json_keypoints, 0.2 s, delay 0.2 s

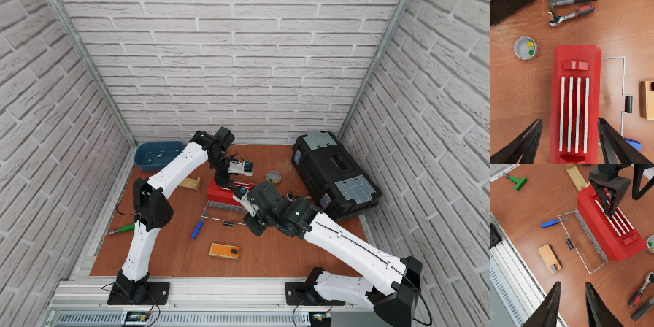R 192 -73 221, 37 46 -80, 77 -64 -1, 32. L 375 -18 170, -1 -41 -91, -98 18 -7, 64. Camera -123 -59 886, 64 0 -77, 0 -100 1
{"right": {"points": [147.0, -128.7, 317.1, 171.7, -56.5, 221.0, 212.0, -89.6, 220.5]}, "left": {"points": [376.5, 31.5, 279.5, 334.2, -10.5, 167.1, 416.5, -25.9, 173.3]}}

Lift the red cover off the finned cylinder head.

{"right": {"points": [144.8, -130.2, 322.1, 172.0, -57.2, 227.1, 212.1, -91.1, 227.0]}, "left": {"points": [375.0, 31.3, 276.8, 331.4, -9.0, 164.6, 412.9, -24.8, 169.3]}}
